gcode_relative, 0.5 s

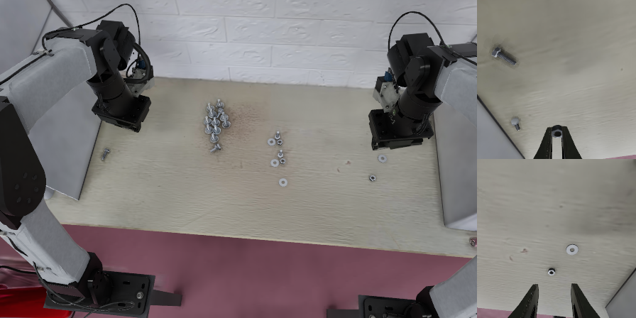R 331 -248 80, -1 1 -100, 16 -99 -1, 35. L 342 290 71, -1 0 -100, -23 -97 0, 11. Camera -4 1 703, 41 7 -91, 9 -100 -4

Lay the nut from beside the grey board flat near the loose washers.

T1 G91 G1 X2.2 Y-14.2 Z-44.5 A-1.9 B0.5 C-0.6 S34.9
T2 G91 G1 X-28.6 Y-98.2 Z7.7 A0.4 B0.1 C-15.8 S6.2
